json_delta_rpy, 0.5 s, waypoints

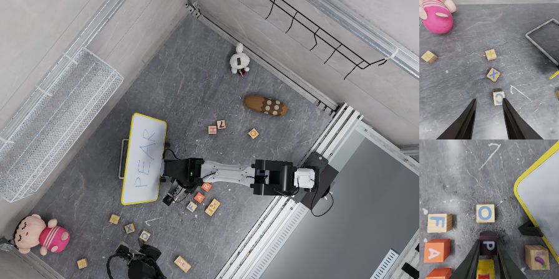R 356 10 24, 2 49 -87, 100 -1 1, 29. L 349 261 81, 65 0 -76, 0 -100 0, 45. Camera 321 -123 1210, 5 -6 -100, -80 -60 0

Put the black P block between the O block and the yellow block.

{"right": {"position": {"x": -4.4, "y": -0.5, "z": -3.3}, "rotation": {"roll": -0.3, "pitch": 1.2, "yaw": 0.7}, "grip": 0.26}, "left": {"grip": 0.47}}
